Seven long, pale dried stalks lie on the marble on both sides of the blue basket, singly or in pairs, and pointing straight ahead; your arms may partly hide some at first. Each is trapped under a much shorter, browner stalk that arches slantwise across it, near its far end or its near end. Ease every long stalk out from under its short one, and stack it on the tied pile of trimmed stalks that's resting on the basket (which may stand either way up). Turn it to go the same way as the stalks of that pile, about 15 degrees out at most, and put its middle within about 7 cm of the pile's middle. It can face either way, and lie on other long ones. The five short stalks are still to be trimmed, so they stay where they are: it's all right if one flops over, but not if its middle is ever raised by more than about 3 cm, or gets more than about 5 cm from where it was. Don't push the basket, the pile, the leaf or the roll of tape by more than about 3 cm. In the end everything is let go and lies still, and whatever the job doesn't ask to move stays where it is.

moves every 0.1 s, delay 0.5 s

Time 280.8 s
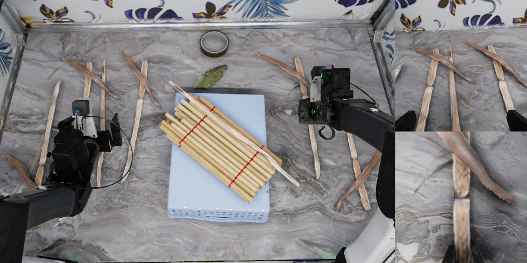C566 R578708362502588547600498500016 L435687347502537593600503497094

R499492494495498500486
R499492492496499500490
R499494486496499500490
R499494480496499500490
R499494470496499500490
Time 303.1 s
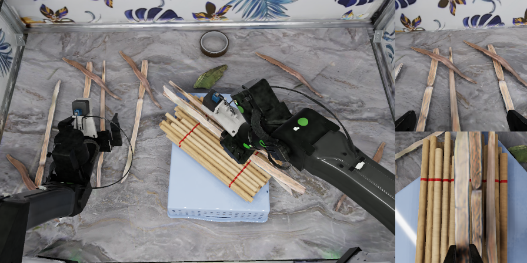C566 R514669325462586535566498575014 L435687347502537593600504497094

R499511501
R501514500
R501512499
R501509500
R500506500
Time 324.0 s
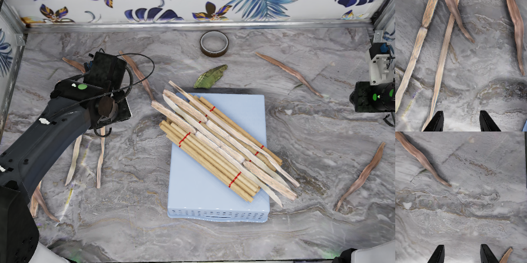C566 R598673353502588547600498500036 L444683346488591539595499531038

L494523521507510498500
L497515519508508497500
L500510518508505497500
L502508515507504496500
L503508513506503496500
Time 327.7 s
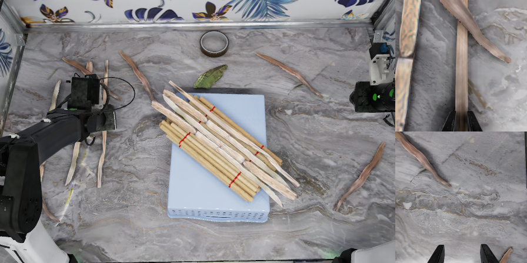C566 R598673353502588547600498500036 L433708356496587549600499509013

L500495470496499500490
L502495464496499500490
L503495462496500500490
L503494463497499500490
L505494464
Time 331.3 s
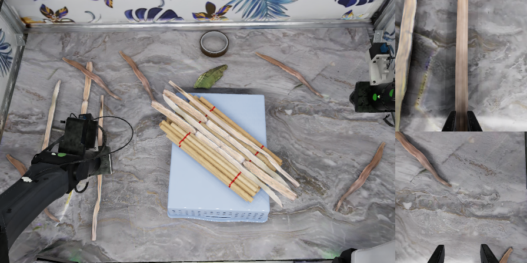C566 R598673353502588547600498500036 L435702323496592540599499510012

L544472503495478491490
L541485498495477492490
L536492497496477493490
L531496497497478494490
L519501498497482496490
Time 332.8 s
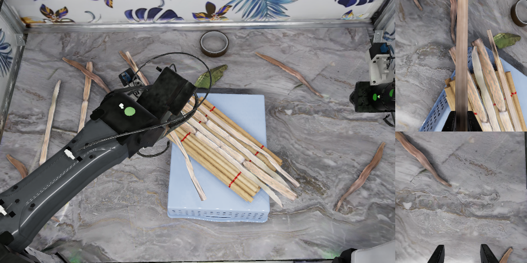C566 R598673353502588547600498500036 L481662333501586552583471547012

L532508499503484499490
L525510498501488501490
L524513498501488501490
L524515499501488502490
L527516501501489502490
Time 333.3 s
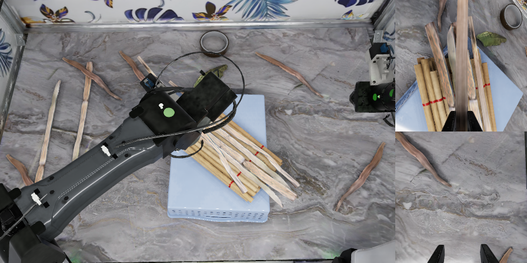C566 R598673353502588547600498500036 L495660333499583555573463558012

L523518498500491504490
L511526498499493505490
L501529500499495506490
L496531501499496507490
L497533502499498507490
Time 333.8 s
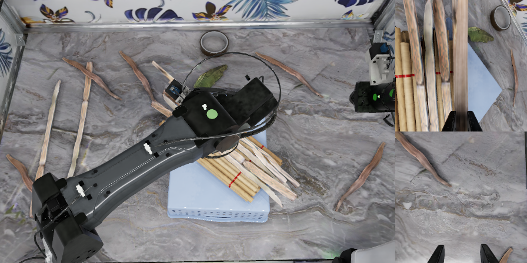C566 R598673353502588547600498500036 L510659333497581559562455564012

L499532501499499506490
L500531501498499506490
L500527501499499506490
L499527501499499506490
L498528501499500506490
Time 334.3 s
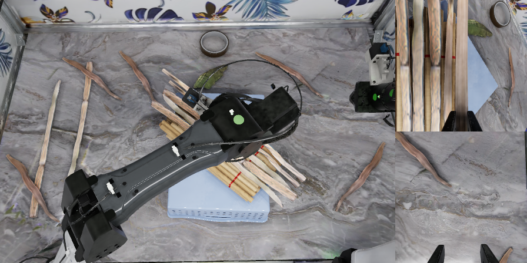C566 R598673353502588547600498500036 L517662332495580560557453567012

L497530500498500506490
L496527500498500506490
L497521501499500506490
L497519501499500506490
L496519500498500506490
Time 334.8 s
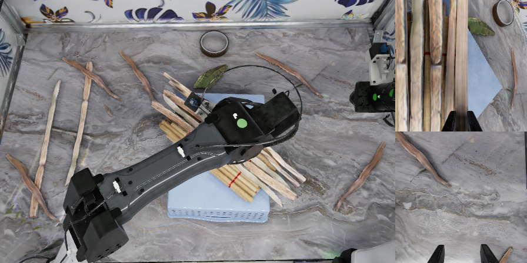C566 R598673353502588547600498500036 L517666332494580560557453568012

L496519500498500506490
L496519500498500506490
L496518500498500506490
L496514500499500504490
L497506500
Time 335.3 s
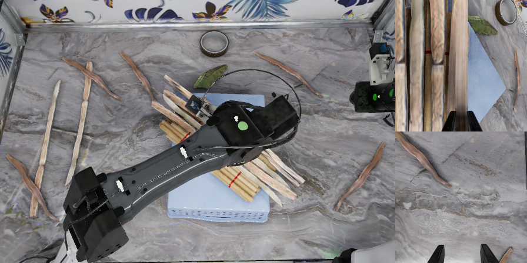C566 R598673353502588547600498500036 L518669333494580560557453568012

hold
L500496501
L500496501
L500496500
L500496500
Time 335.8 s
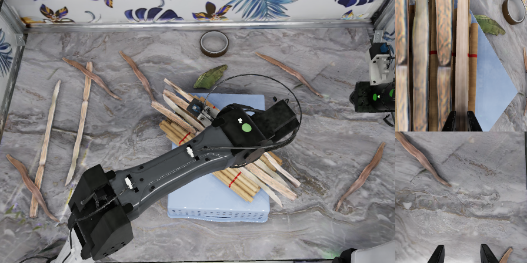C566 R598673353502588547600498500036 L517674332490581558559458569012

L500496500
L500497500
L500497500
L500497500
L500497500
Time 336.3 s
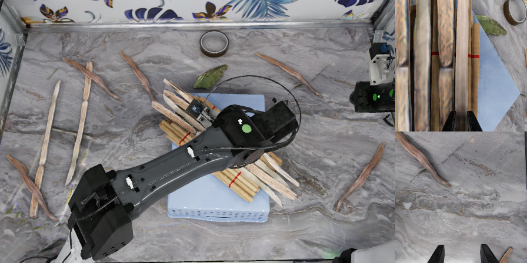C566 R598673353502588547600498500036 L517674332490581558559458569012

L500497500500500500514
L500497500500500500513
L500497500500500500511
L500497500
L500497500
L501497500
L498486501
L494476502
L478465506499503501500
L463459507497506503500
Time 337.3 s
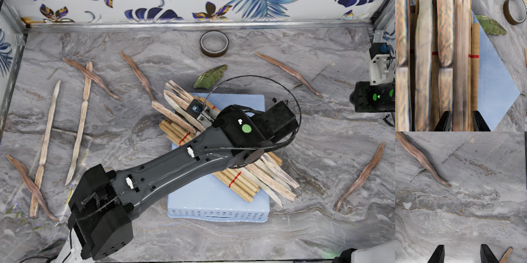C566 R598673353502588547600498500036 L517674333490581558559458569024

L452463509496508505506
L451471509495509505506
L455485505493511506500
L460500504492513507500
L461507505491514507500
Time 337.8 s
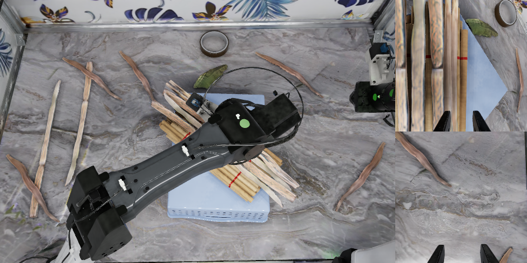C566 R598673353502588547600498500036 L515666334492580560560456567024

L461506507492515505500
L478503505495512502500
L479504506496513501507
L478508507496514501507
L470512508495515502500
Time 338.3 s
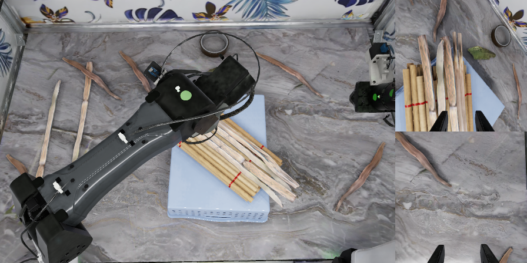C566 R598673353502588547600498500036 L495653338491581558567462563029

L477509509496511501500
L480509509497513501500
L480513509497515501500
L472518509497516502500
L479513509498512501500
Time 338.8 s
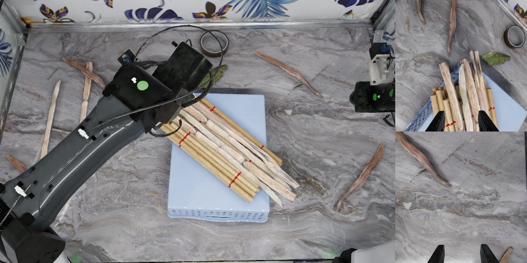C566 R598673353502588547600498500036 L480654341492584554577471557035

L481512510499513500505
L482515511500515500505
L475521511499516501500
L481515510500512500500
L484515512501514500500
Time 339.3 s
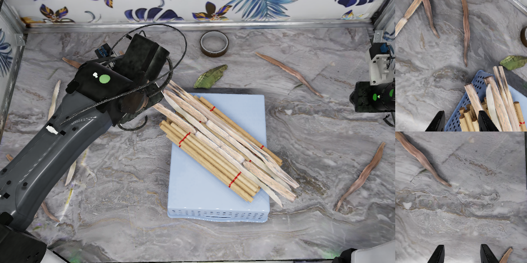C566 R598673353502588547600498500036 L465658344492586550584479549035

L483518512501515500500
L477524512500516501500
L483518511501512500500
L486518512502513500500
L485521513503515500500
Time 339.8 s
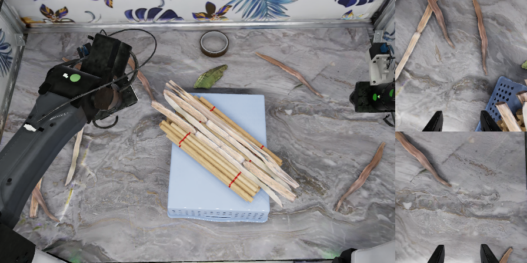C566 R598673353502588547600498500036 L453663346494588548591485540039

L479527514502516501500
L483521512502512500500
L486521514503512500500
L487527515503513500500
L481537514502514501500
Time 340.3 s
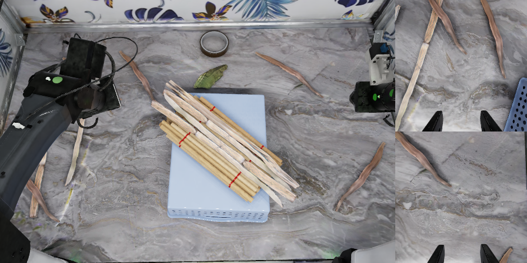C566 R598673353502588547600498500036 L443670348495589546596491528039

L485532512501511500500
L486534513501511500500
L487534514502512500500
L483540514502512500500
L487534511501509499500
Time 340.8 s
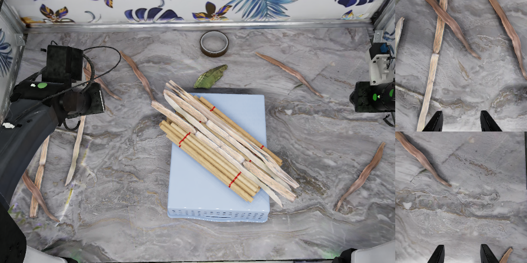C566 R598673353502588547600498500036 L432677351497588547599495516039

L491533511502509498500
L495530511503508498500
L495533510503507497500
L495532507502505497500
L499528506502504497500
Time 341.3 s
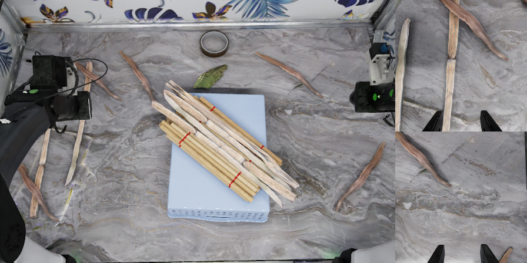C566 R598673353502588547600498500036 L422688353496589546600501507039

L503524506503504496500
L505523506503503496500
L505523504502503495500
L505522503501502495500
L504521502501502495500
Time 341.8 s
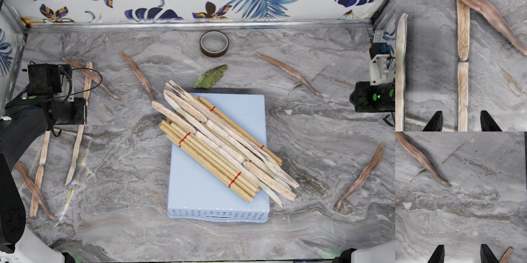C566 R598673353502588547600498500036 L417697355497589546600503502039

L505521502501502495500
L505521500501502496500
L505519500500501496500
L505516500500501496500
L505514501501501495500
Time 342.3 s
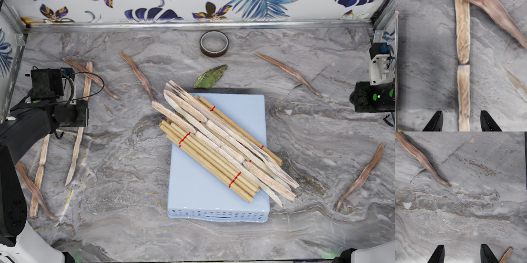C566 R598673353502588547600498500036 L417701356497588547600503500039

L505513501501501495500
L505513500500501495500
L505513499500501495500
L504512498500501496500
L503507499
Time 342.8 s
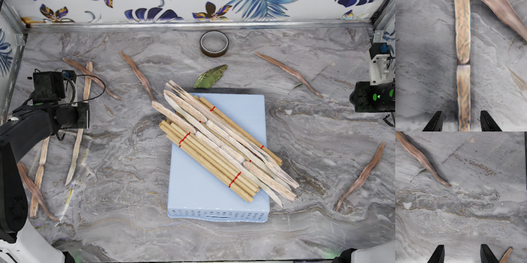C566 R598673353502588547600498500036 L417704356497588547600503499039

L502501502
L501498503
L500498502
hold
hold
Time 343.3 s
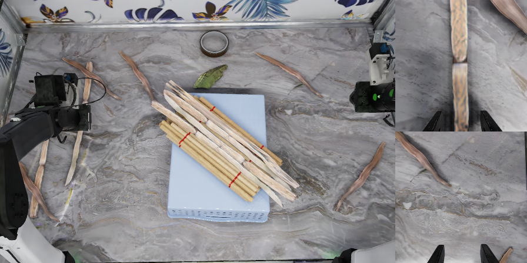C566 R598673353502588547600498500036 L418707355500588547600500498039

hold
L499502500499499500480
L499504500499500500480
L500505500499500500485
L499504500500500501495
L500504500500500500494
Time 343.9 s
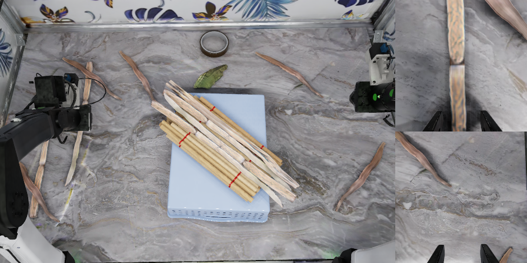C566 R598673353502588547600498500036 L418707356502587549600499498039

L500504500
L500503499499500500493
L500503499499500500493
L500497498498500500486
L499492498496500500486
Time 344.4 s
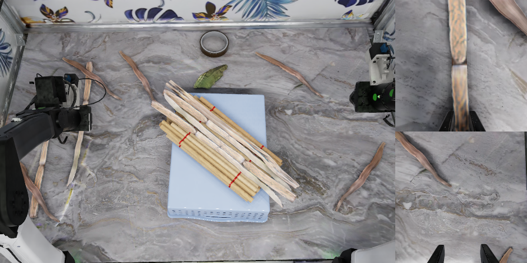C566 R598673353502588547600498500036 L418708356502587548600499498016

L499492495496500500486
L499493493496500501490
L499495487497500501490
L499495481497500501490
L499495473496500501490
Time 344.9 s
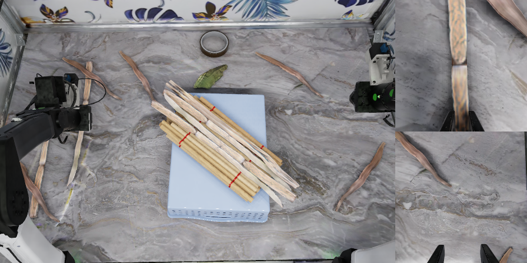C566 R598673353502588547600498500037 L418708356502587548600499498015

L498495468496500501490
L498495467497500501490
L498495468497501501490
L499495469
L499494471
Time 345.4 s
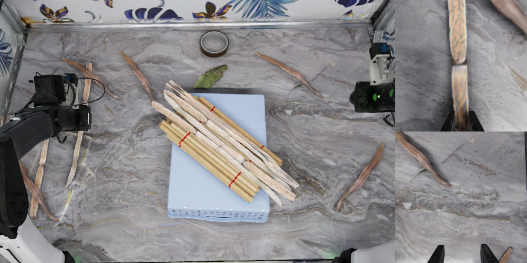C566 R598673353502588547600498500037 L418707354502589546600499498015

L500494478
L500494481
L500494484
L500494483
L500494485
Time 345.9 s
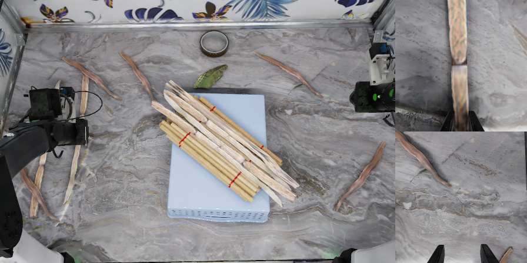C566 R598673353502588547600498500037 L417707344501590543600499500015

L500489486498501501490
L500485485496501501490
L500486488497501501490
L500488491
L499490496
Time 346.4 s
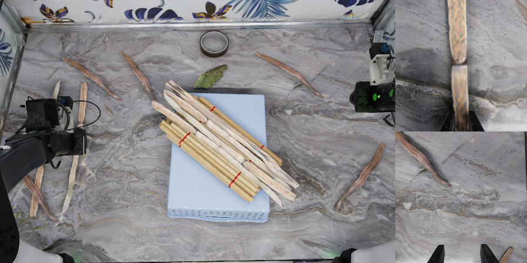C566 R598673353502588547600498500037 L417707337501591542600499500015

L499490498
L499490498
L499490498
L499491499
L498493502
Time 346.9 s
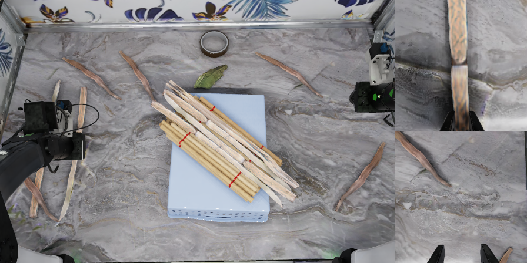C566 R598673353502588547600498500037 L417706333502592540600498500015

L498496503
L498498503
L499499502
L499499502
hold
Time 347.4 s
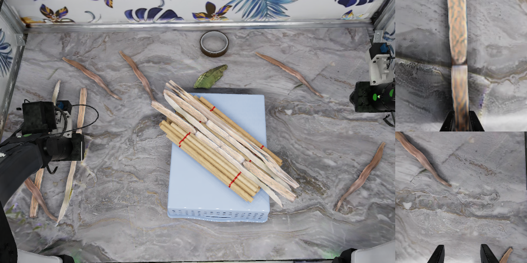C566 R598673353502588547600498500037 L418704332502592539600498499015

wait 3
L501488499
L501477497
L510456502502498499490
L520444506502497498490
L532441507501492496490
L541446504499487494490
L547457496496481493490
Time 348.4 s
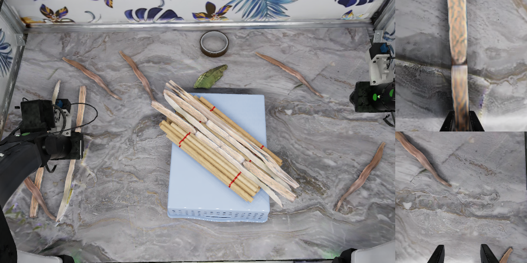C566 R598673353502588547600498500037 L417702333502592540600499498015

L549463492495477492490
L545474489495476493490
L538483488495476494490
L532492488494476495490
L520501490493481498490
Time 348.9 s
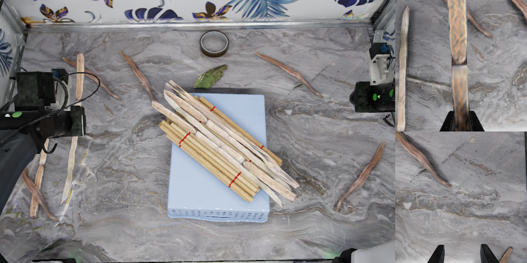C566 R598673353502588547600498500037 L427677340502587549600496502015

L522503491494481498490
L526504490495481498490
L534501490497480498490
L528503491497484499490
L525504491498483499490
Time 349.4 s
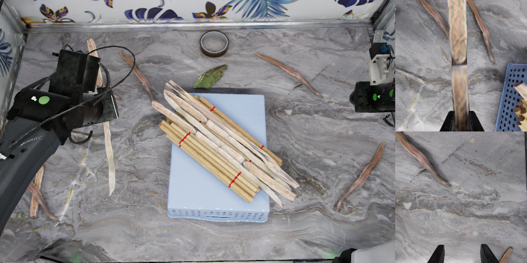C566 R598673353502588547600498500037 L448662340501586551597486521015

L525506490498481499490
L532505490499480499490
L527506491499484500490
L525508491499483501490
L525509490499482501490
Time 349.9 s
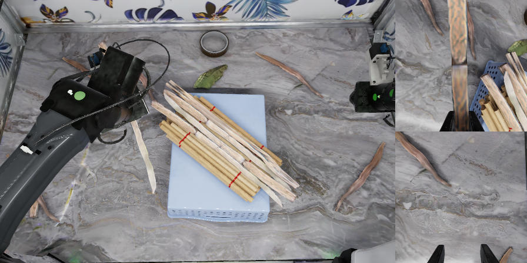C566 R598673353502588547600498500037 L462659338498587550591481536015

L532508490500481501490
L526510489499485502490
L524512489499485503490
L523513489499484503490
L530513489500484503490
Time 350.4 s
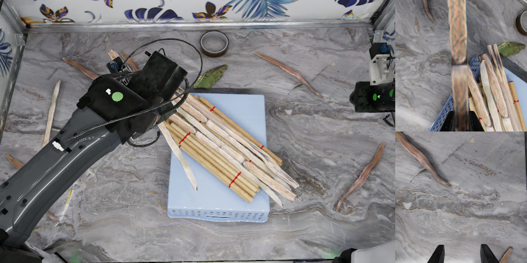C566 R598673353502588547600498500037 L475657335495586550583475550015

L524514488499487504490
L522519488499488505490
L521522489500487505490
L524524490500488505490
L521524490500490506490
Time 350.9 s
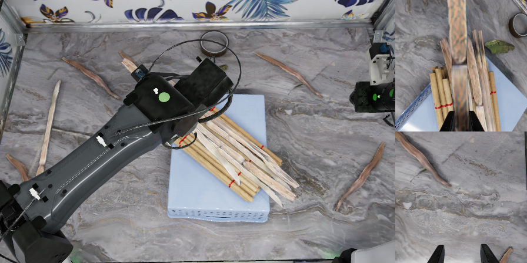C566 R598673353502588547600498500037 L491656333492586551573470561015

L510528491499493507490
L499529494499494508490
L495529496499496508490
L495531496499497508490
L496531497499498508490
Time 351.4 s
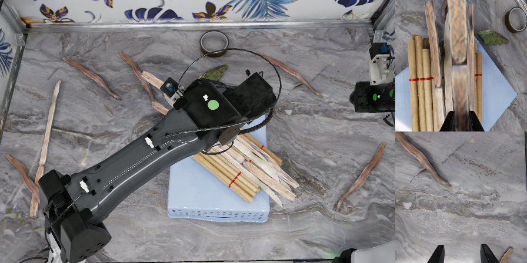C566 R598673353502588547600498500037 L506659331490585551564466569015

L498528497500499507490
L498524497500499507490
L497523497500499507490
L496523497499499507490
L495525496499499507490
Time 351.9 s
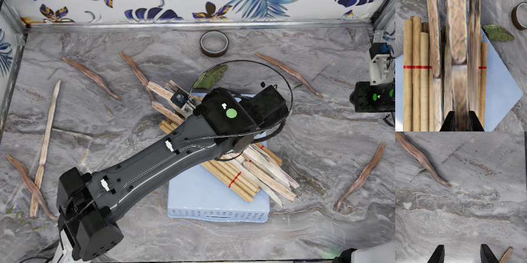C566 R598673353502588547600498500037 L508665329487586550561467572015

L495523496499499508490
L494520496499500507490
L495517496499500507490
L494517496499500507490
L494515495499499507490
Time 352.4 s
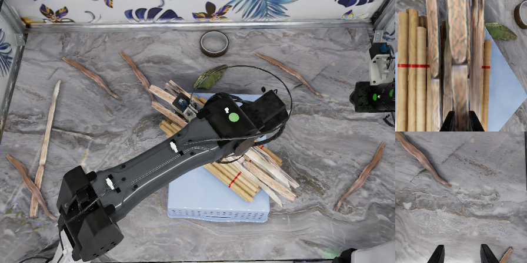C566 R598673353502588547600498500037 L509668329487585551561467572015

L493515495499500508490
L494513496499500507490
L495511497499500506490
L496508498499499504490
L497504498
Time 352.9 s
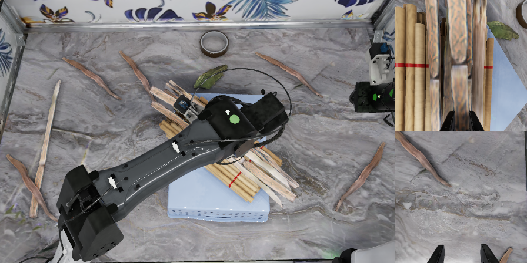C566 R598673353502588547600498500037 L509670330487585551561466572015

L498501498
hold
hold
hold
hold
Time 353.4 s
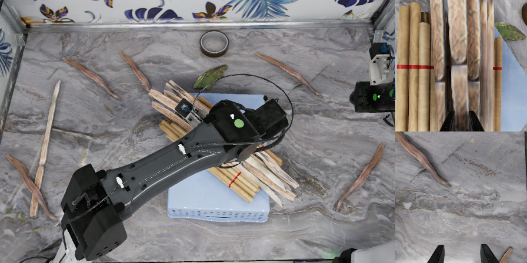C566 R598673353502588547600498500037 L508674329482584551562470572015

L500500500499501500514
L500500500499501500513
L500500500500500500511
hold
hold
hold
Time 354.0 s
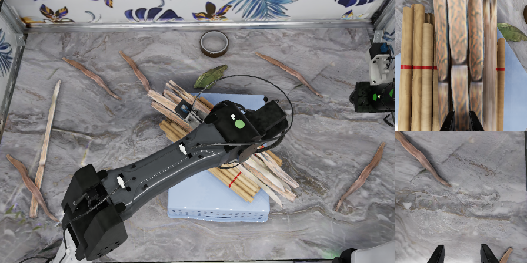C566 R598673353502588547600498500037 L508674328481584550562471573015

L496489500
L492478501
L473466502499503501500
L457455504500506500500
L447456504500508500505
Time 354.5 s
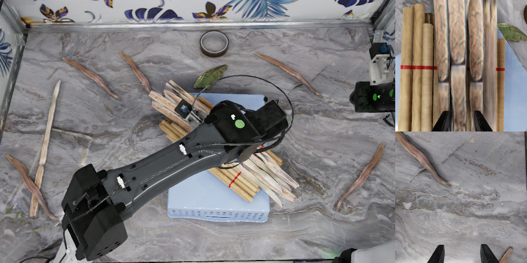C566 R598673353502588547600498500037 L508674328481584550562471573026

L446460503500509499505
L455470502500511499500
L475484502500510499500
L476489503500511499500
L474490505500511498500
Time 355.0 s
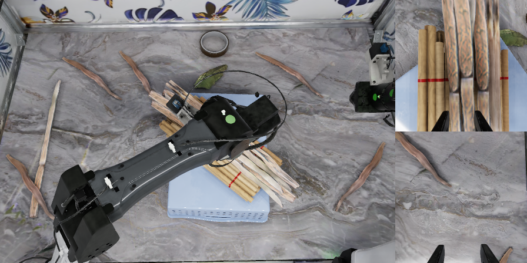C566 R598673353502588547600498500037 L500669328478585549565475572027

L464488504500512498500
L473483505502510497500
L476484506503511496506
L475490506503513497506
L467494505502514499500
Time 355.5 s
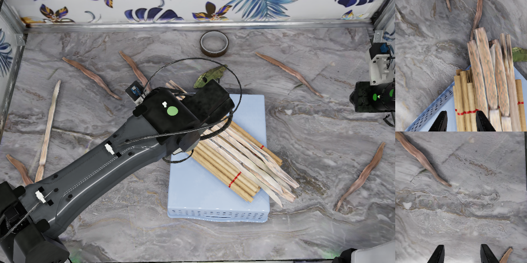C566 R598673353502588547600498500037 L482662328478585549572480566031

L475491506503511498500
L478490508504513497500
L477493509504514497500
L468498508504515499500
L477493509505512498500
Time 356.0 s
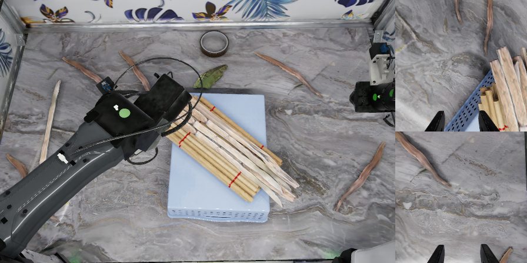C566 R598673353502588547600498500037 L466662328480586548579485560036

L480494510506514498500
L479496511506516498500
L471501510506516499500
L479496511507514498500
L483496513509516498500
